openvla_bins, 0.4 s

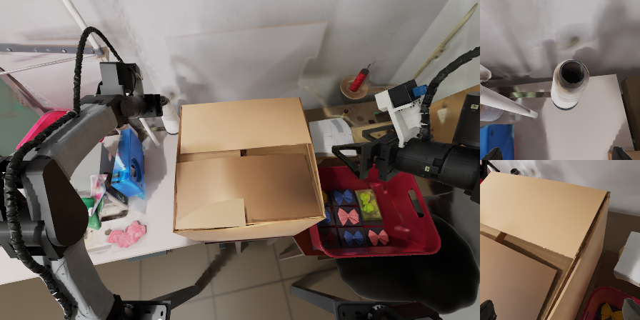R 223 -35 423, -52 -29 80, 83 -36 41, 93. L -297 -173 695, -7 -26 96, 100 -8 5, 78. Camera 850, 0 -45 -89

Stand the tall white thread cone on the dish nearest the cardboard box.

done
